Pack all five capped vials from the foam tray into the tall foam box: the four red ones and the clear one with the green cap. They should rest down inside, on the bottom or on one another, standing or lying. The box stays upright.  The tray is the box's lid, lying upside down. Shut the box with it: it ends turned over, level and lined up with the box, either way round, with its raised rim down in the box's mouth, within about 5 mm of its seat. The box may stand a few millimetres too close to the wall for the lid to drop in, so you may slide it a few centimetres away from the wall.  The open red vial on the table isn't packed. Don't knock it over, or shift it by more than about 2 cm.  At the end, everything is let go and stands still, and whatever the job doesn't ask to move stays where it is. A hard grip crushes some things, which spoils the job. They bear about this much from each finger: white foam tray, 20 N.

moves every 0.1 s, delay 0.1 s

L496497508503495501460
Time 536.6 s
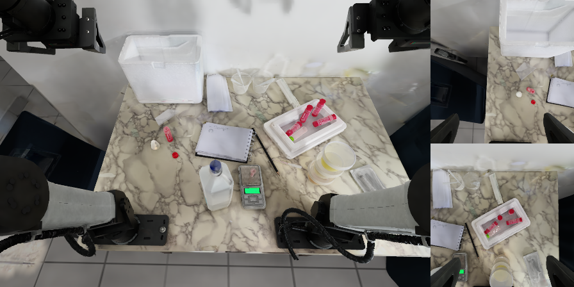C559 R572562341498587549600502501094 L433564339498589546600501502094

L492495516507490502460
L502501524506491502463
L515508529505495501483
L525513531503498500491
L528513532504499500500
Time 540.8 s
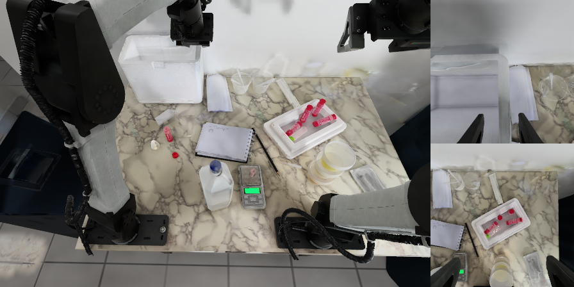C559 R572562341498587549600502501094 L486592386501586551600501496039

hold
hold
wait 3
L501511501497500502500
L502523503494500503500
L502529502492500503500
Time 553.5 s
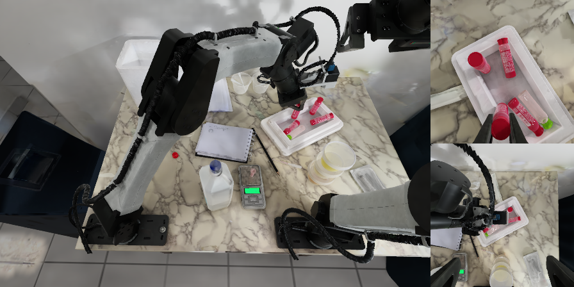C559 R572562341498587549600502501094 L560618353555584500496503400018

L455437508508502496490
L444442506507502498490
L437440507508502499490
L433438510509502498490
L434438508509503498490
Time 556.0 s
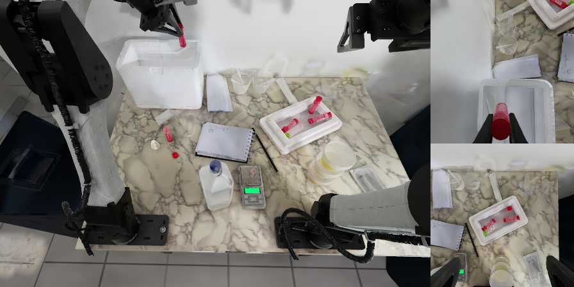C559 R572562341498587549600502501094 L475581383555580523498529404018

L487500502501502499490
L489500502
L489498502
L490496501501500498490
L493494498
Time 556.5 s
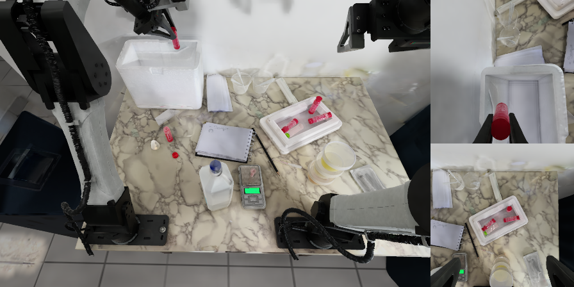C559 R572562341498587549600502501094 L471584386555580523496530405018

L495495495
L498498494
L498501493499500498490
L498497494
L498489496503500498490
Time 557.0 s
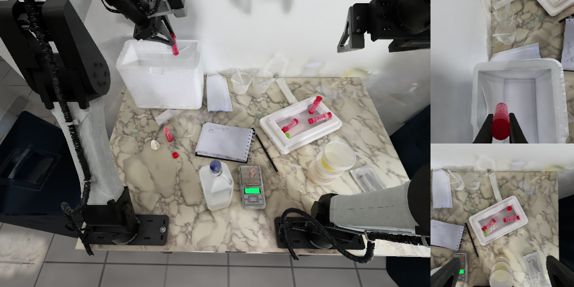C559 R572562341498587549600502501094 L471589384555581519496525403018

L498485496503499498490
L498481496504499498490
L498481496504499498490
L498481496504499498490
L498482496504499498490
L498482496504499498490
L499484496503500499490
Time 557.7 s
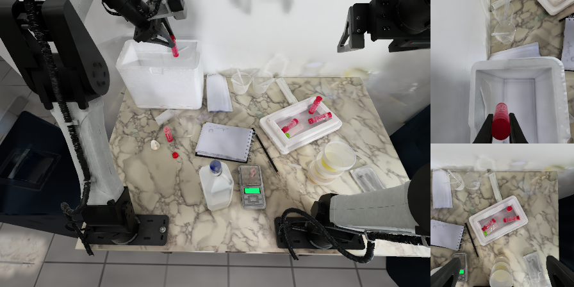C559 R572562341498587549600502501094 L470588384556581520496526404018

L500489497
L501497499
hold
hold
L500511507
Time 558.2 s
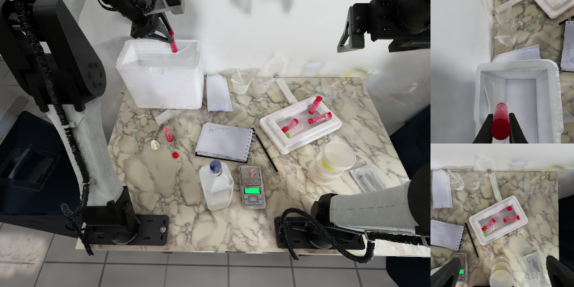C559 R572562341498587549600502501094 L470585384556580522497529404018

L500524513501501501490
L499540514498501501490
L499554513494501501490
L498560512492501501490
L498565511491500501490
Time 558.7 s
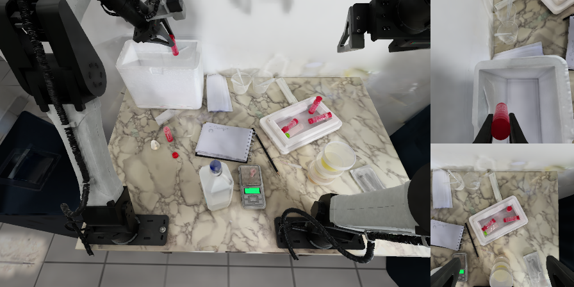C559 R572562341498587549600502501094 L470592386556580521496528404018

L498569509490500501490
L498559507491500501490
L498555501491500501490
L498553494489500501490
L498556490487500501490
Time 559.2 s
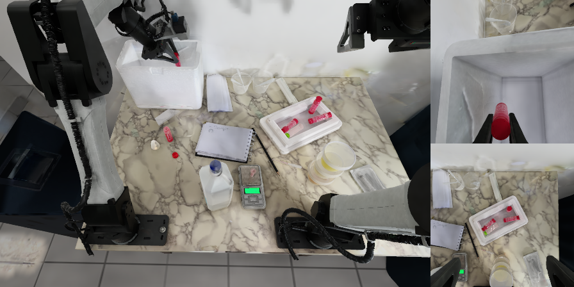C559 R572562341498587549600502501094 L470607387557581514495520402018

L498557490486500501490
L498551492487500501490
L499544493489500501490
L499534494492500501490
L498528494493500501490
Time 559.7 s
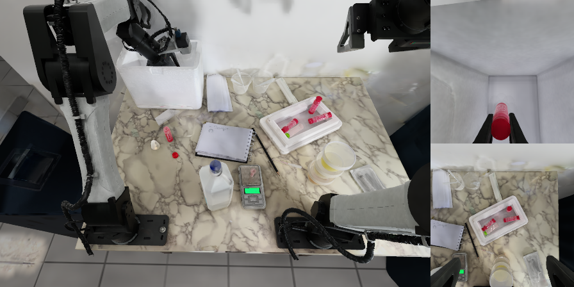C559 R572562341498587549600502501094 L470617385557582508495512401018

L498526494493500501490
L498525494493500501490
L499525494493500501514
L499524494493500501514
L499508493495500501511
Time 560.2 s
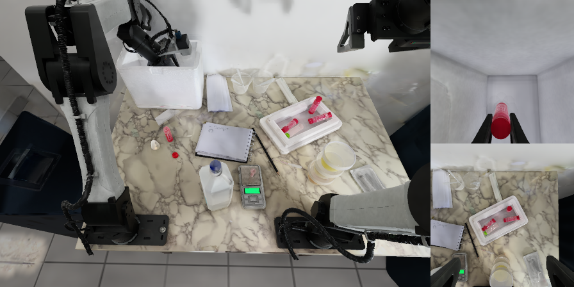C559 R572562341498587549600502501094 L470618385557582507495511401025

L500487493
L500460494502500500500
L500441495504499499500
L506425491505498499500
L512412485504497498500
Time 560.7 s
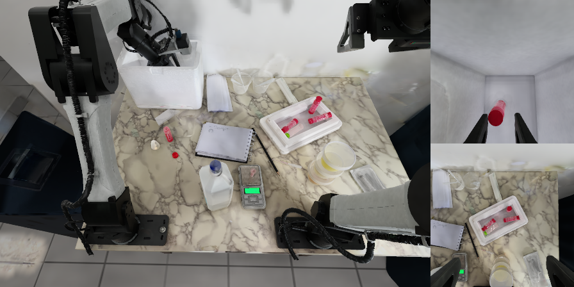C559 R572562341498587549600502501094 L470616385557582505495509401030

L511426483502497498500
L519427482503496497500
L531430480502495496500
L543437481503495496500
L549442482505495495500
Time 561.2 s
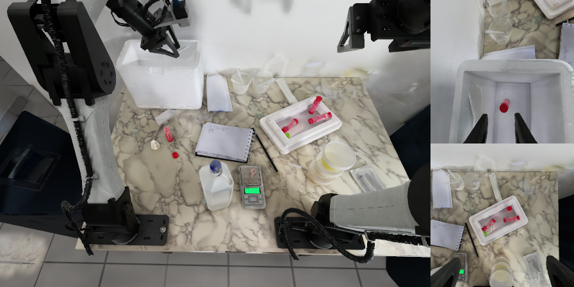C559 R572562341498587549600502501094 L476593384558581512500515401030

L544451483505494495500
L542463485505493496500
L542473487505492496500
L543479488505492497500
L544480490506493497500
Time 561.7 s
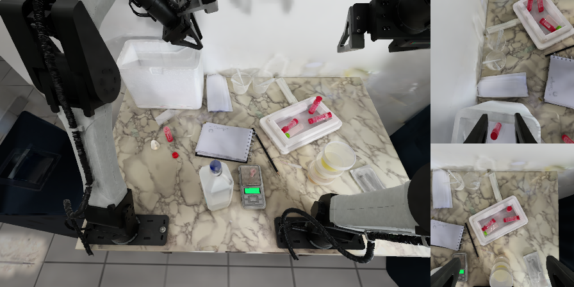C559 R572562341498587549600502501094 L492586377560579513503514401030

L543480493507492497500
L542481493507492496500
L531481497507492497500
L532481497508492496500
L534482497508492495500
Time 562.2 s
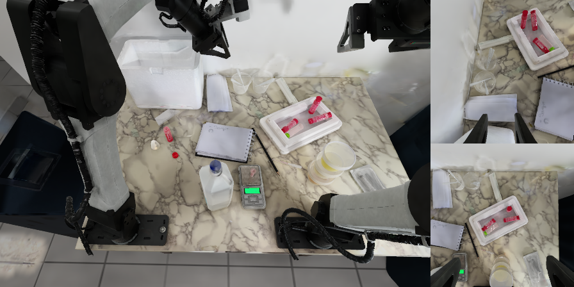C559 R572562341498587549600502501094 L509588371562577513507511401030

L540484493507493494500
L535480496508494494500
L535481498508493494500
L534483499508492494500
L540486497508492494500
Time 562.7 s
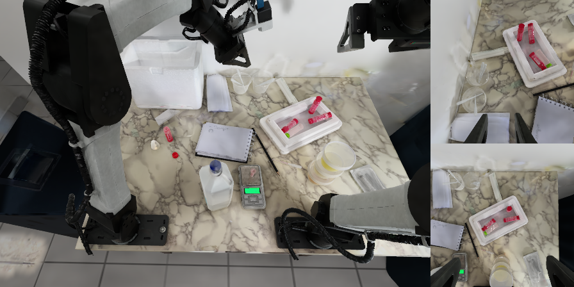C559 R572562341498587549600502501094 L522592366564576513510509401030

L534483498508494494500
L533486500507493494500
L533492503506493494500
L537501501505493495500
L533501501505494496500
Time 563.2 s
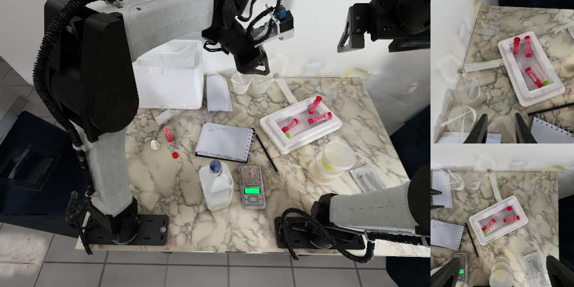C559 R572562341498587549600502501094 L534595362566574515513508401030

L536505501504494496500
L537509501503493496500
L542512498503493495500
L536508499503494496500
L539504501504494495500
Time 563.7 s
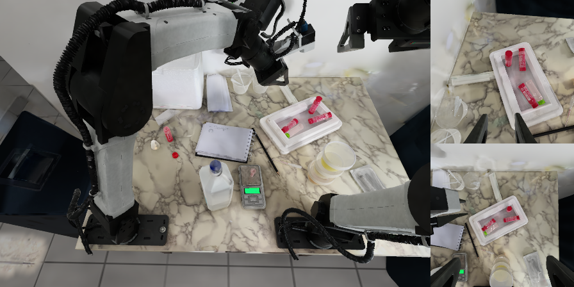C559 R572562341498587549600502501094 L549602356568572513514505401030

L541501504505494494500
L548499503506494492500
L543493504507494492500
L544490505507494491500
L545489506507494491500
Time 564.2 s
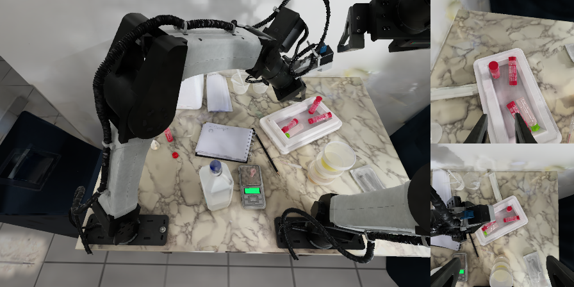C559 R572562341498587549600502501094 L561610352568572512515502401030

L549493505506494490500
L542493504506495492500
L537500503505496493500
L533501506505496494500
L532502507505497493500
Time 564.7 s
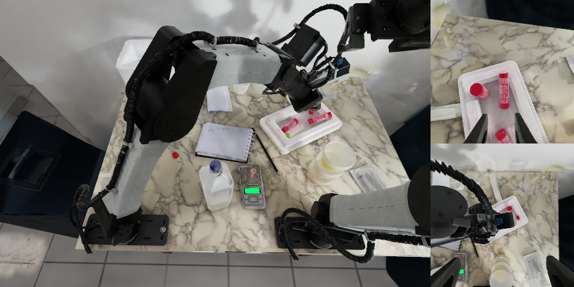C559 R572562341498587549600502501094 L572617350570571511516501401030

L530501506505497494500
L524499506505497495500
L520495507505497495500
L516492509505496495500
L515491509505496495500
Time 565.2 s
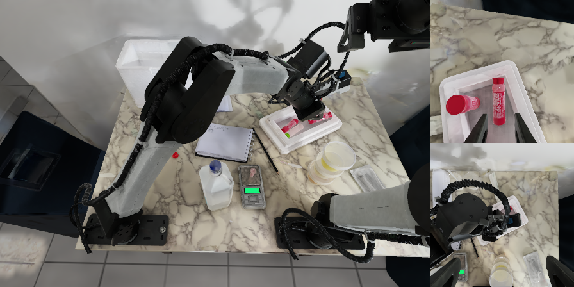C559 R572562341498587549600502501094 L576625348569572509515498401030

L515491509506496495500
L515491509506496496500
L514492509505497496500
L514493508505497496500
L513492508505497496500
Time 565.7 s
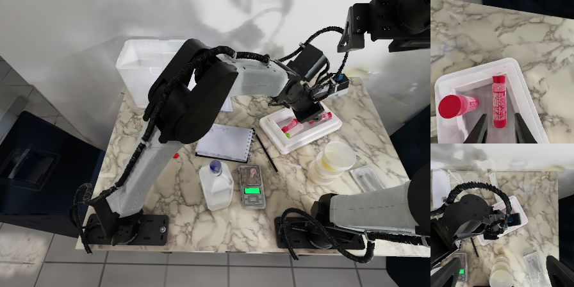C559 R572562341498587549600502501094 L576628349568573509515498401030

L513488508505497496500
L514486508506497495500
L514485508506497495500
L513485508506497495500
L513485508506497495500
L513485508506497495500
L513486507505497496500
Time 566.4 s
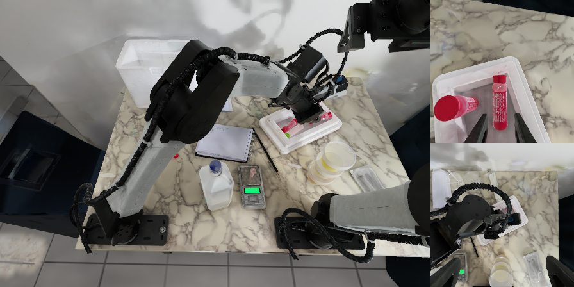C559 R572562341498587549600502501094 L576628349568573510516498401030

L510489505504498497500
L505494503502498498500
hold
L498503501
L498504500
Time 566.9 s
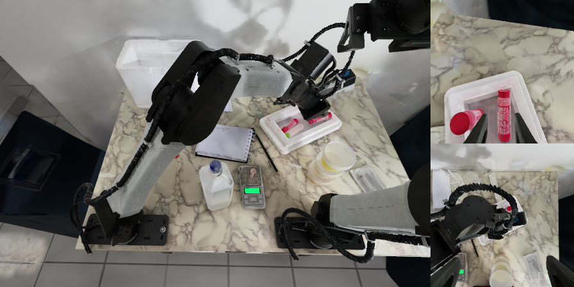C559 R572562341498587549600502501094 L580624351571569515518502402030

L497504499
L497504499
L498504499
L498504499
L498503499
L498504499
L498504499
L498503499
L499502499
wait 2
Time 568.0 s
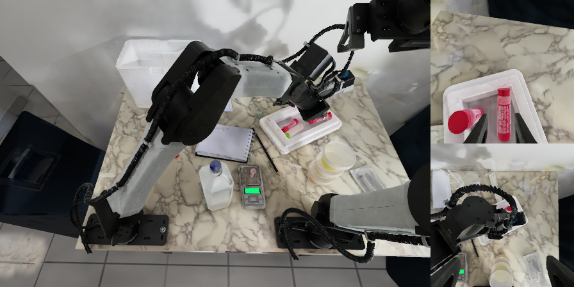C559 R572562341498587549600502501094 L579625351570570514519502402030

hold
L499505500499501501493
L499509500499501502493
L498513499499501502495
L498514499498501503500
L499514499
L499514500
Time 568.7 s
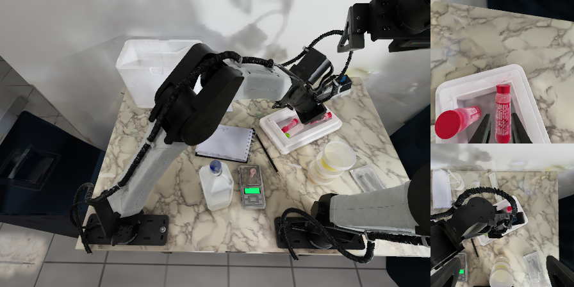C559 R572562341498587549600502501094 L579629350569572513519500402023

L500513500499501502500
L500510501
L501505501500501500486
L502500502501501499486
L502496502502501499491
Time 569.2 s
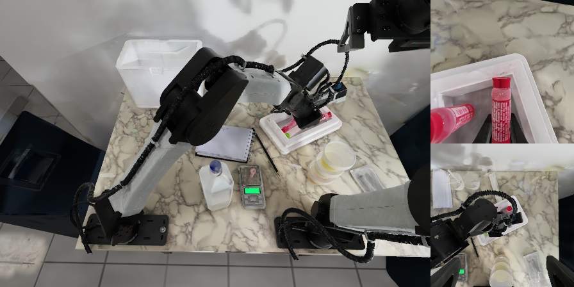C559 R572562341498587549600502501094 L578635350566574512519499402018

L502496502501501499492
L502496502501501499492
L503482503503501497490
L505468503505501494490
L505454503506501493490
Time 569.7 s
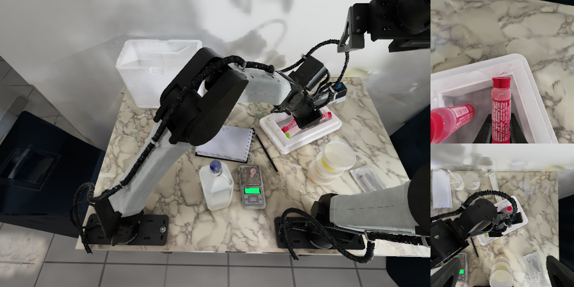C559 R572562341498587549600502501094 L578635350566574512519499402018

L505441503507501491490
L497433500507503492490
L489428496506506493490
L469427498505507497490
L452432499503507500490
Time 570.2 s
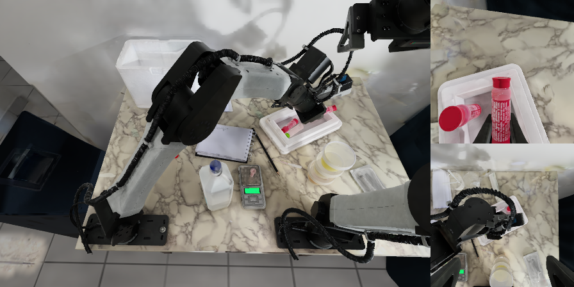C559 R572562341498587549600502501094 L578625350569571513517502401018

L444443504502505503490
L445451504502504504490
L451459499502505505490
L464469491501506504490
L463470491502506505490
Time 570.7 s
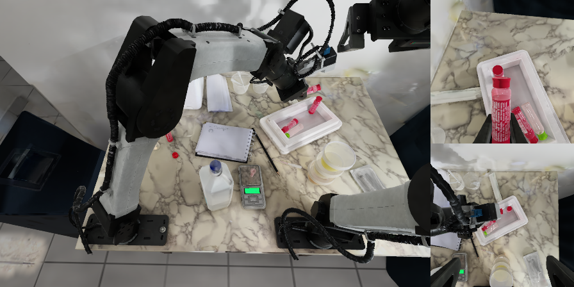C559 R572562341498587549600502501094 L560611355566573515515506401018

L460468494502505505490
L453465498503504506490
L460465498503504504490
L460464498504503505490
L460465499505503506490
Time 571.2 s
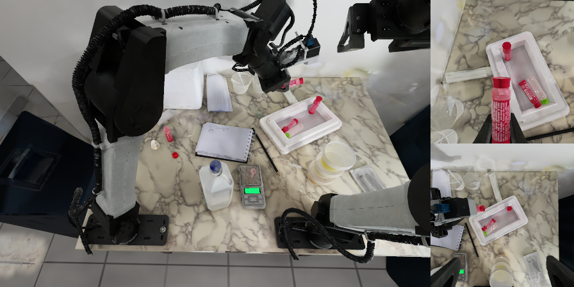C559 R572562341498587549600502501094 L546605357560578516513510401018

L456462502506503507490
L462462504507502505490
L460460505508501506490
L458460503508502507490
L452460503508502509490
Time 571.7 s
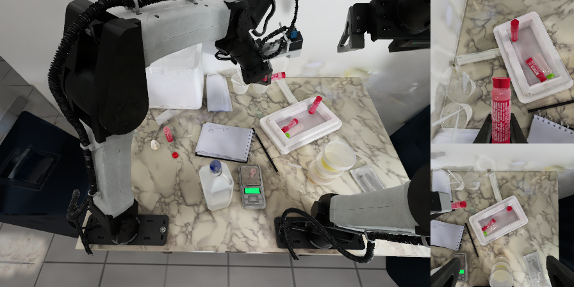C559 R572562341498587549600502501094 L534602360554583517511513401018

L458463502507502507490
L456464501506502508490
L455466499506503509490
L450465500506503511490
L457467498505502509490
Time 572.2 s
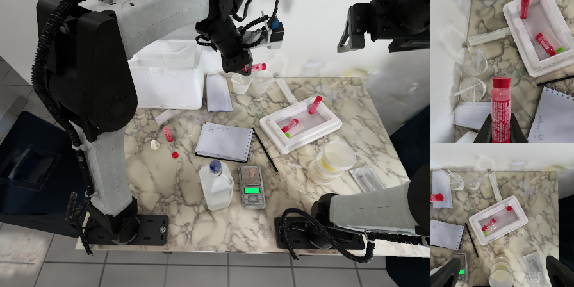C559 R572562341498587549600502501094 L520597365545587520509518402018

L456467497505503509490
L454468496505503510490
L448467497505503511490
L457469495505502509490
L456471495504503510490
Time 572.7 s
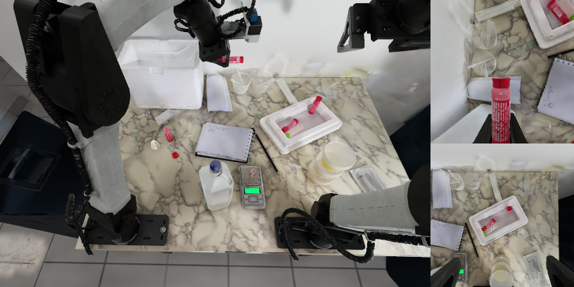C559 R572562341498587549600502501094 L503593370534591523506523403018

L455474495504503511490
L450474499504503512490
L457479497502502510490
L458481497501503510490
L458484498500503511490
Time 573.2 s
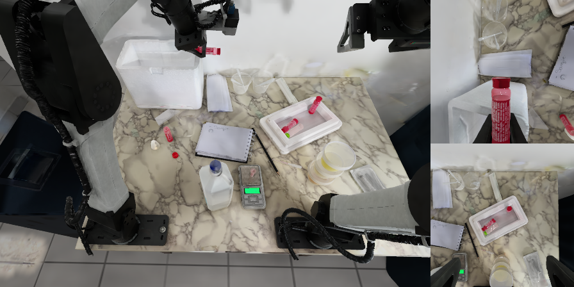C559 R572562341498587549600502501094 L489589374525593527503528404018

L453487501500503512490
L458493500499502511490
L458497499497502511490
L458497499497502510490
L453494502498502510490
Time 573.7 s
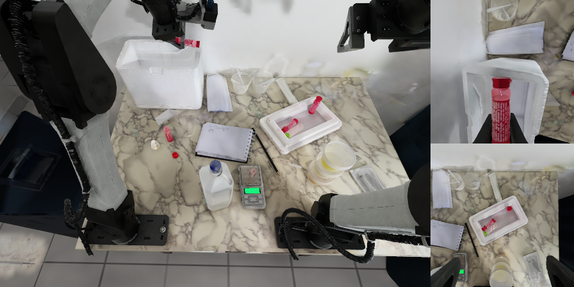C559 R572562341498587549600502501094 L476586378517594530500531405018

L459494499498502509490
L460496499497502508490
L461499499497503508490
L459500501497502508490
L462500499496502507490
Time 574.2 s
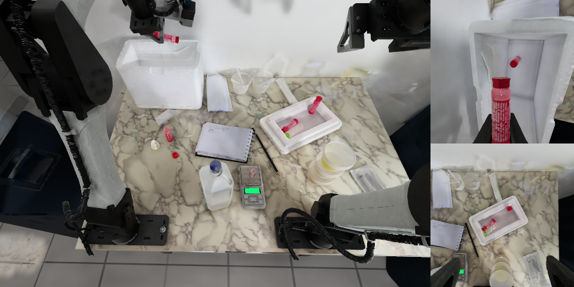C559 R572562341498587549600502501094 L461585383510594532498532405018

L468500500497502506490
L476500499498502505490
L480500498498501504490
L482499499499501503490
L484498499499501503490
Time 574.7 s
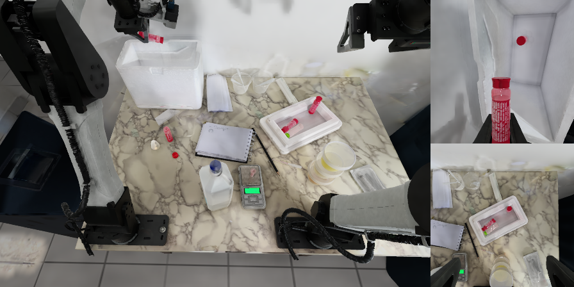C559 R572562341498587549600502501094 L450587387505595532497532405018

L486498499
L490496499
L493498497
L494500495
L495502495
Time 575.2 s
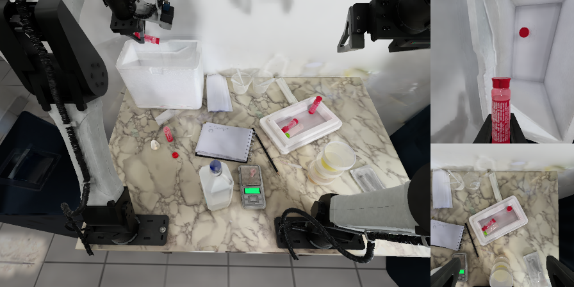C559 R572562341498587549600502501094 L447589389504595532496532405018

L495504494
L495500493
L495495493
L495491493
L495490492
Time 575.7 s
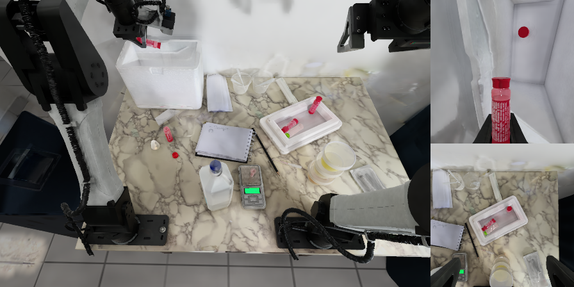C559 R572562341498587549600502501094 L447593389504595530496531405018

L495490492
L495490492
L497489493
L499490493
L500492494
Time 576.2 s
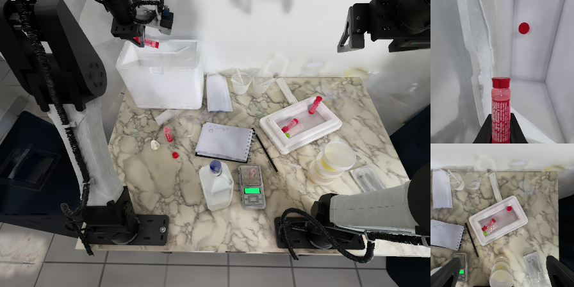C559 R572562341498587549600502501094 L446591389503595532495532405018

L500497495
L500502496
L500503498
L500503498
L500502499
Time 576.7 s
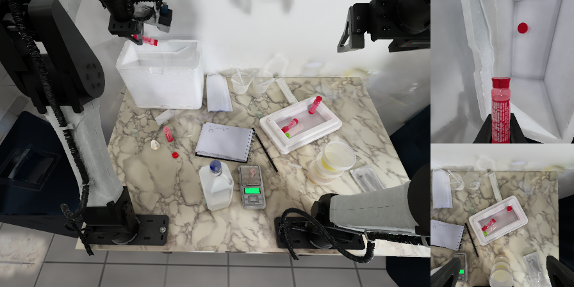C559 R572562341498587549600502501094 L446589388503595532495532405018

L500502501
L500502501
L500502501
L500502501
L500502501
L500502501
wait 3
L500514506500499500490
L499526512500499501490
L499538512497499501490
L499541514497499501490
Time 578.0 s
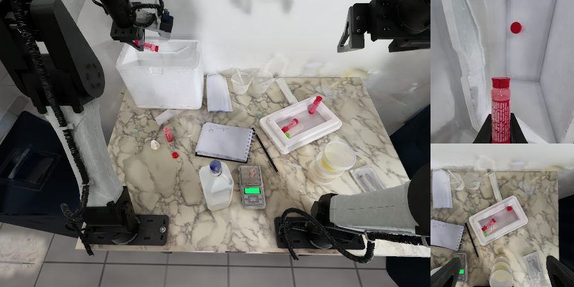C559 R572562341498587549600502501094 L446595386503596528495528404018

L500547514496499501490
L500555511494499500490
L500557510493499500490
L501546509495499500490
L501542504495499500490
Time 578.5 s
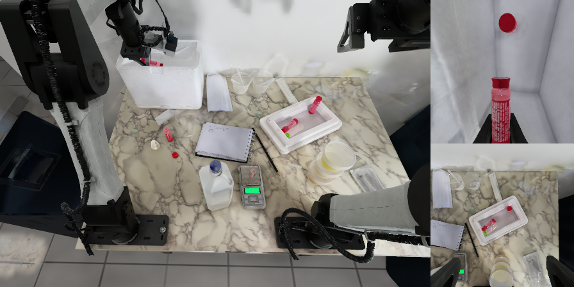C559 R572562341498587549600502501094 L445610387502598519495520402018

L501540498494499500490
L501542494492499500490
L501545493490499500490
L501539496491499500490
L501532498493499500490
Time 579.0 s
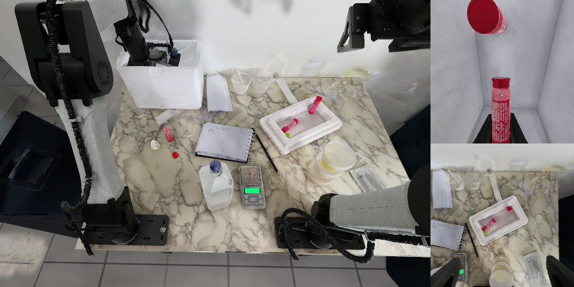C559 R572562341498587549600502501094 L445623385502599511495511401018

L501521500496499500490
L501514501
L501512501
L501512501
L501511501498499500514
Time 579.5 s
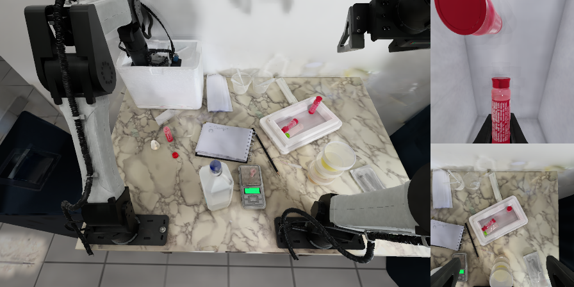C559 R572562341498587549600502501094 L445627385502600508495508400018

L501510500498499500512
L501493498499499500509
L502475497
L503454499505500498500
L505436500508500497500
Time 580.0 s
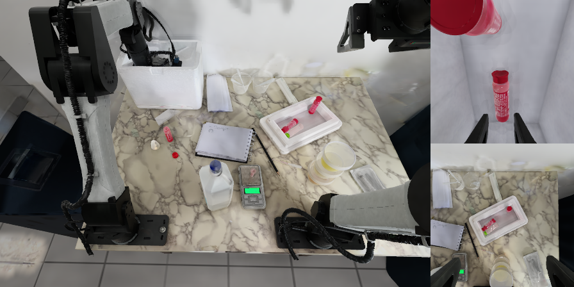C559 R572562341498587549600502501094 L445628385502600507496507400029

L509422492509498494500
L510430491508498494500
L515424484508496492500
L527424481507495490500
L537420480507493488500
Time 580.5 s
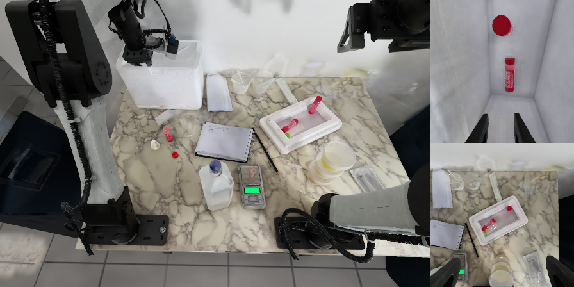C559 R572562341498587549600502501094 L446609385504599515500515401029

L533434483507495490509
L546438483507494489509
L554443484506491487505
L558448490507490486500
L558453493508490485500
